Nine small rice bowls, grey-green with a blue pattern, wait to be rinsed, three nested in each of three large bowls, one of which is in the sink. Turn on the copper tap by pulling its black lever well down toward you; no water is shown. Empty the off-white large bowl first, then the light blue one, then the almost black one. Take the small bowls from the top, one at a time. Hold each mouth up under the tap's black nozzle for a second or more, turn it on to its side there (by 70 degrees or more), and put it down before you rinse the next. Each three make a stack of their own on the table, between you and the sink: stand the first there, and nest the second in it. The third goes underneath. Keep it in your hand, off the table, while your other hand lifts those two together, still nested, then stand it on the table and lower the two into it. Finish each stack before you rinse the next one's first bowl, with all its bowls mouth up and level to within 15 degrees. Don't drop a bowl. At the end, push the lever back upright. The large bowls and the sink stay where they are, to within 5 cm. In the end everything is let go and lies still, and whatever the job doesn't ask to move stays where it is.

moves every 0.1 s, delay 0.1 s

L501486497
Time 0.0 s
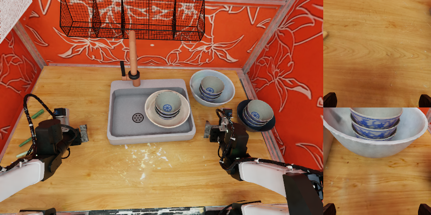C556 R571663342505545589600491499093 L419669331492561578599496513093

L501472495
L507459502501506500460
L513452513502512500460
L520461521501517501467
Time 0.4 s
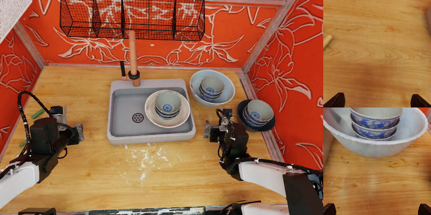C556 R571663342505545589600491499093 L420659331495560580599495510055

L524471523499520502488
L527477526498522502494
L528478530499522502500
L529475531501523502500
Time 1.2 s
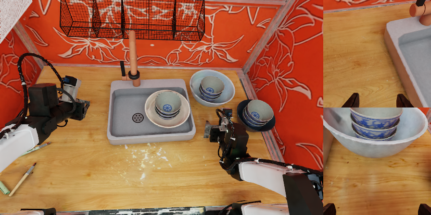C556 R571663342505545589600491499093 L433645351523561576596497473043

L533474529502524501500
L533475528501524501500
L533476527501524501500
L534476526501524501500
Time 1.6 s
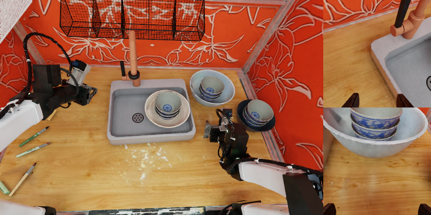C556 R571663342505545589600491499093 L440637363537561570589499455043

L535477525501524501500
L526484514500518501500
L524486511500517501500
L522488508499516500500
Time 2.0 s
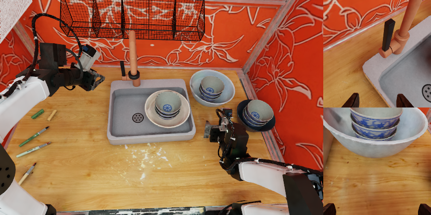C556 R571663342505545589600491499093 L447632371547561564580500440043

L523485513500516500500
L519489508500513500500
L517491504500512500500
L516492502500511500500
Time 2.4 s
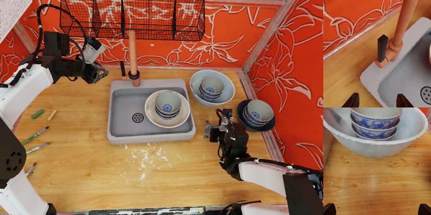C556 R571663342505545589600491499093 L450629376553561558574501432043

L516491505500510499500
L515491504500510499500
L514492503500509499500
L513493502500509499500
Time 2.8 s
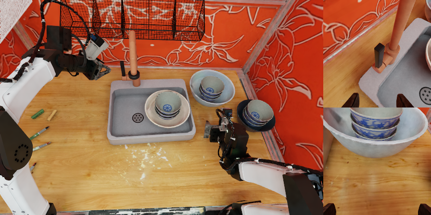C556 R571663342505545589600491499093 L452627379556561555569501428043

L513493502500508499500
L514493502500508499500
L512494500501507499500
L511495498501506499500
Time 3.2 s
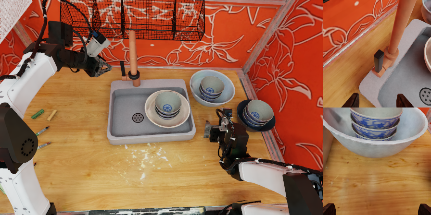C556 R571663342505545589600491499093 L454626381558562553566501425043

L509496497500505499500
L508496498500504498500
L508495499501504498500
L508496499501504498500
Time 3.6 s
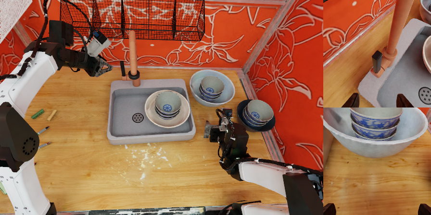C556 R571663342505545589600491499093 L454626380559562552565501424043

L507496499501503499500
L505497499
L503498499
hold
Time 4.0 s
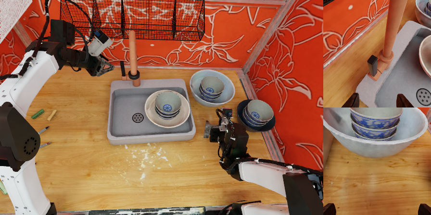C556 R571663342505545589600491499093 L456625380561561550563501423043

hold
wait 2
L506507510
L513514519500501500500
L512514517
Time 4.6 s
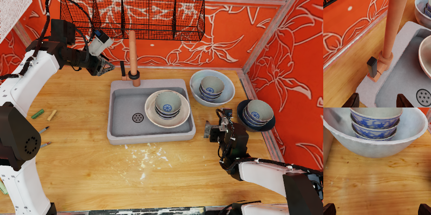C556 R571663342505545589600491499093 L458626382562560550563501422043

L513517517
L511512515500500500500
L512507518
L508505513
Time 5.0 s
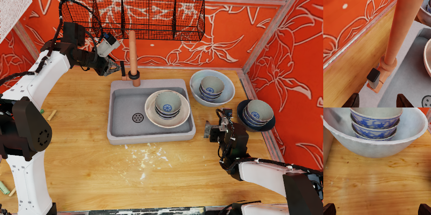C556 R571663342505545589600491499093 L462631387563561548560500420043

L507506510
L506505509
L506504511
L505505511502498501500
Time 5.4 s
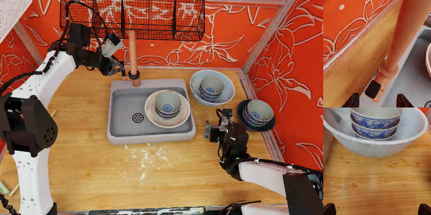C556 R571663342505545589600491499093 L465634389564561546559499420043

L504505511502498501500
L503504511502497501500
L503504511502497501500
L503503511503497501500
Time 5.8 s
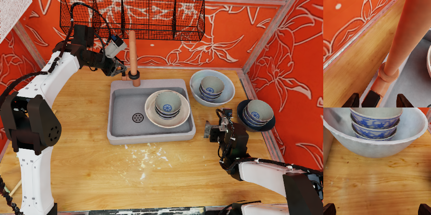C556 R571663342505545589600491499093 L467636390564561546559498419043

L501501510503497501500
L499500509503496501500
L498499508503496501500
L497499508502496501500
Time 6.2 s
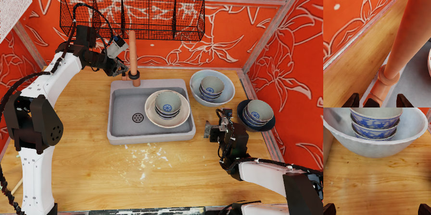C556 R571663342505545589600491499093 L468636391564561546559499419043

L498500507502497501500
L498500506502497501500
L498500505502497501500
L499501504
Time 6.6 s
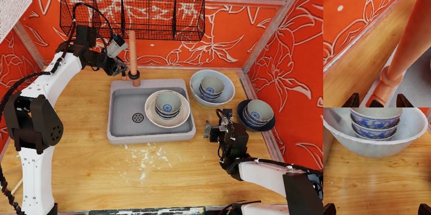C556 R571663342505545589600491499093 L467636392563561548560501420043

L499502501
L499503499
L499503498
L500502498
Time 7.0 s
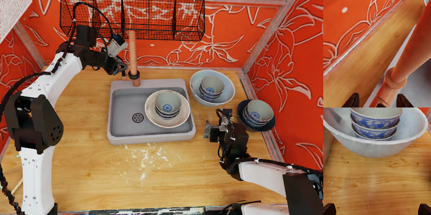C556 R571663342505545589600491499093 L467637393562561550562501421043

hold
hold
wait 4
L500499499499501500467
L500499499499501500467
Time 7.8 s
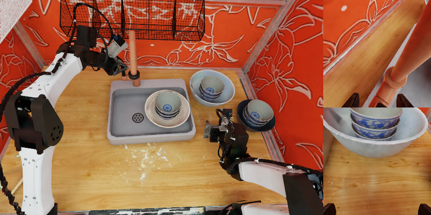C556 R571663342505545589600491499093 L467637393562561550562501421028

L500499499499501500483
L499499500500500500494
L499498500500500500494
L499499500500500500494
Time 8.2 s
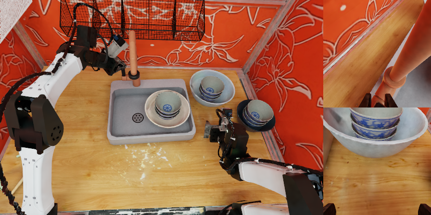C556 R571663342505545589600491499093 L467637393562561549561501421017

L499499500500500500504
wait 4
L500499495508500500500
L500499490516500500500
L500500485523500501500
L500500484525500502500
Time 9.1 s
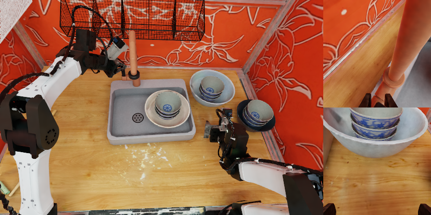C556 R571663342505545589600491499093 L467637391562555556561511421017

L500502484526500502500
L500503483526500501500
L500504483527500501500
L500505483526500501500
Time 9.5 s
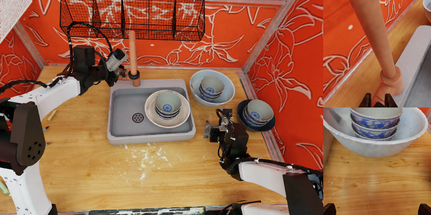C556 R571663342505545589600491499093 L468637386561539569560534427017

L500507483526500501500
L500508483527500501500
L499510483527499501500
L499511483527499501500
